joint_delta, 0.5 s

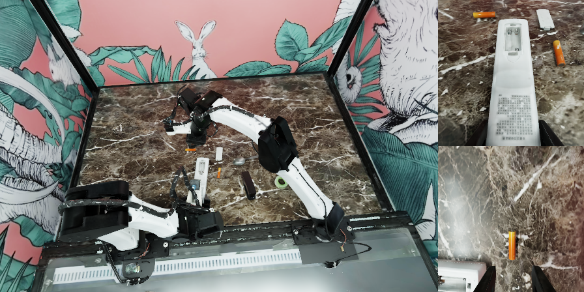R joints 46 144 135 -65 -12 -38, 356 115 65, 3 34 -94, 100 -9 0, 35. L joints -84 86 20 -4 -52 -65, 152 103 13, 79 -13 -59, -16 -99 -1, 48. Camera -155 38 853, 52 -3 -85, -8 -100 -2

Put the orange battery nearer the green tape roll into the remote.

R499487407578499499495 L500500500500500500456
